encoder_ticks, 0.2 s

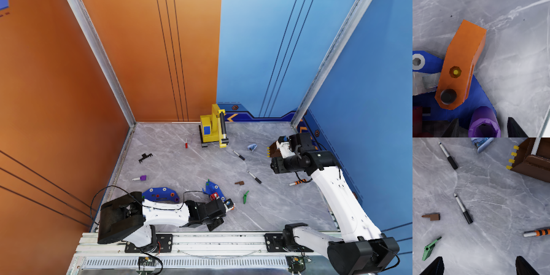R joints 6 67 70 -65 -1 -2, 267 -273 218, 47 6 -88, 14 -99 0, 68. L joints -74 85 36 -9 -5 -8, 107 -3 25, 24 -47 -85, -90 -44 -1, 47. Camera -128 55 874, 65 0 -76, 0 -100 0
2118,2812,2845,1309,2034,2022,68,1211,3012,2455,1943,1994,1957,47

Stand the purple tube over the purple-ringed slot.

2118,2812,2845,1309,2034,2022,68,1211,3000,2454,1954,1992,1958,48
